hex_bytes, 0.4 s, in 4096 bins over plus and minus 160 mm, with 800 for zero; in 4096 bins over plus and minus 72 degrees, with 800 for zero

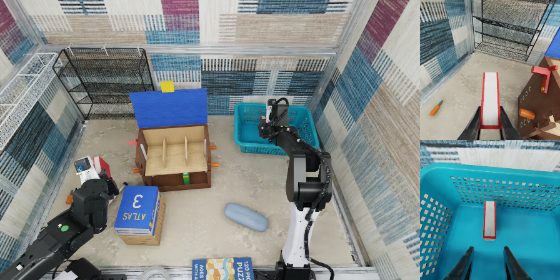R 250 763 703, -1 65 76, 100 -1 1, 35. L -345 641 386, -30 29 91, 94 -6 33, 19. Camera 876, 0 78 63, 100 0 0

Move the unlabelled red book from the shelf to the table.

8008008008008008009A67934BEC948B079180EFFF
